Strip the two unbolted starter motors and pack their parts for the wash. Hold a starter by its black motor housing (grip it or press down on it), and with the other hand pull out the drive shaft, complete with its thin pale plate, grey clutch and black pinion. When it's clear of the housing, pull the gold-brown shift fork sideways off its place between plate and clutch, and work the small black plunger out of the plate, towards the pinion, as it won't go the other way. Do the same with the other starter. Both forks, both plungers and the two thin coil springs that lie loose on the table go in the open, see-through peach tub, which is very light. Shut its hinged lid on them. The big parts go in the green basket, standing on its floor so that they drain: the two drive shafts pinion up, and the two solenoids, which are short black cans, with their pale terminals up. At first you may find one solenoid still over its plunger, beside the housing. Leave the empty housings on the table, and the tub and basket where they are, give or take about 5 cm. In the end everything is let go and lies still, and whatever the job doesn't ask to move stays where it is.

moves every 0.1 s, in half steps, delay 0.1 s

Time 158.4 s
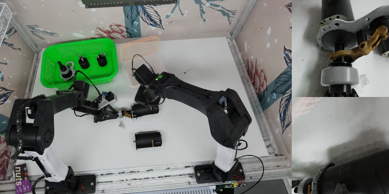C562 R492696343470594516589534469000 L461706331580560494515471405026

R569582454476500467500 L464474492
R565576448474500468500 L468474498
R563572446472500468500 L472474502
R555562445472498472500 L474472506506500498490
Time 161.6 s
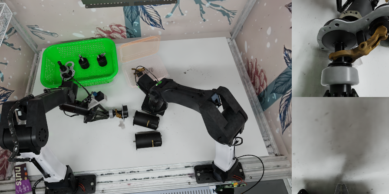C562 R502709336484599504593516466000 L452703330580560495515472405026

R501494510
R504498508
R504500506
R504500504
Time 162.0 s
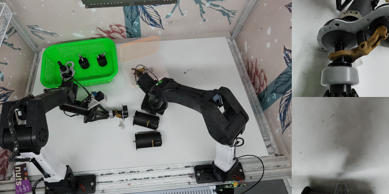C562 R501708337484598505592517466000 L452703330580560495515472405026

R504500502
R504500502
hold
R508482496500500498540 L500476494
R514462493500502498540 L501456488
R510434497500502498525 L494430492
R506416500500502500500 L490414499498498502490
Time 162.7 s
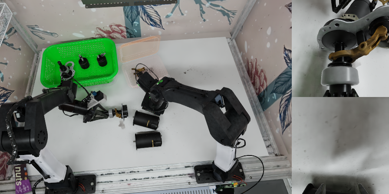C562 R501703337483598507592519466039 L452698329580560496515473405026

R495418510500504506500 L477412521498490508490
R489428511497508512500 L468414540501482514490
R489448511495512520500 L455426549501474522490
R485460511494514528500 L447438553498470528490
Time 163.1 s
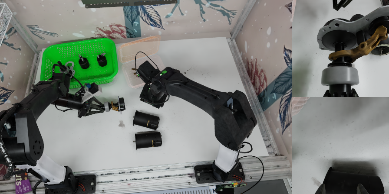C562 R498689342476596512590527465039 L449684334579561503522475406026

R488474505494510526500 L451462543496474530490
R479474511498512534500 L451468549498470534490
R475474515500512540500 L449466557502466540490
R479486509498510532500 L455472551504472536490
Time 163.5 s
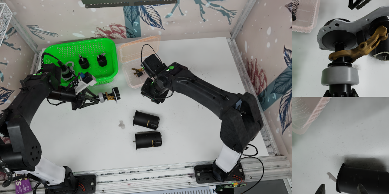C562 R498683344464592515582539459039 L444677339573567511537474411026

R475480515500510536500 L460466560510470539490
R469474518504512540500 L468464562512466541490
R469468520503514548500 L474464565513460547490
R468460528507516553500 L482460569519456549490
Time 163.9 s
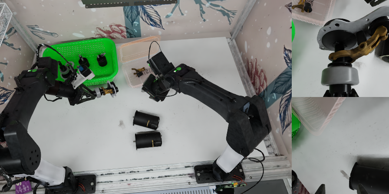C562 R496679347451584521571553454039 L442674342563576516551475418026

R466454532507516554500 L484456573523452551490
R462452532509514555500 L479452581527448554490
R462450532509514557500 L483450589531446554490
R462448532509514557500 L486448595537444556490
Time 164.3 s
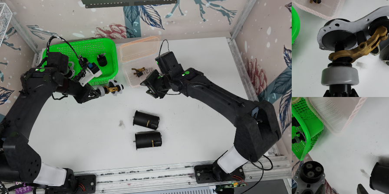C562 R493673352435570530552570451039 L447672342546587520565482426026

R466444532511514559500 L501450590541442557490
R466440534513514559500 L513450589545440555490
R470450526511512553500 L517452587547442551490
R475458521511508545500 L513450591549444547490
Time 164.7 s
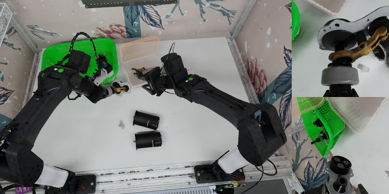C562 R490668356424552539529581449039 L456672341525594523576496435026

R481466515510504537500 L502452596550446543490
R485472509508502527500 L486458599548450537490
R490478505507500520500 L482460597548456533490
R492486500507498516500 L480456595548460531490
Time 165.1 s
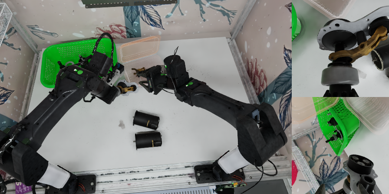C562 R489665358420541544517585451039 L462673341513596526583504444026

R494496496505498512500 L486450595550466529490
R494500494503496510500 L490448598550470527490
R494498496504496508500 L490446598550472527490
R494498496504496508500 L488448597550472527490
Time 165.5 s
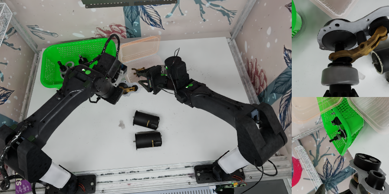C562 R488665359419538545514586451039 L465673341508596527585508448026

R494502494504496508500 L486450595550472527490
R496504492502496506500 L482450593550472527490
R496504492502496506500 L476450593551474525490
R496502494502496506500 L474448595553476525490
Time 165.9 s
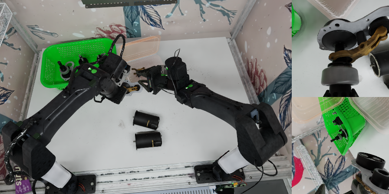C562 R488665359419537545513587452039 L467674341505596526586509450026

R496500494502496504500 L470448596553478525490
R496498498 L472448597553478525490
L472448595551480523490
L473450591549480523490
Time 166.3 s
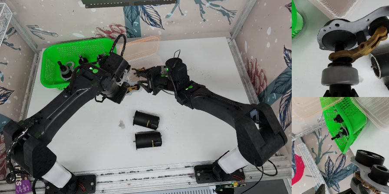C562 R488664358417535544511587453039 L467673343503596529587512452026

R500504500 L469454580547482523490
R502506500 L466462570541484522490
R502506500 L465470558535484522490
R502506500 L463476548529486522490
